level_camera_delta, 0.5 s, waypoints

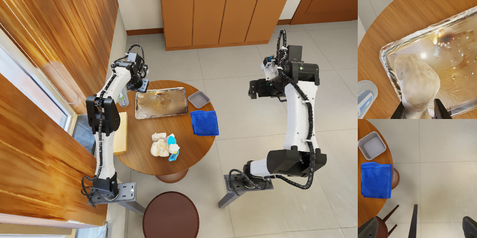R 318 591 493, -4 88 47, 100 1 7, 94. L -219 782 680, 9 95 30, 96 0 -29, 30. Camera 900, -2 85 53, 100 3 0

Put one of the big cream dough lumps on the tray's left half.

R500500500 L484551522501460500498
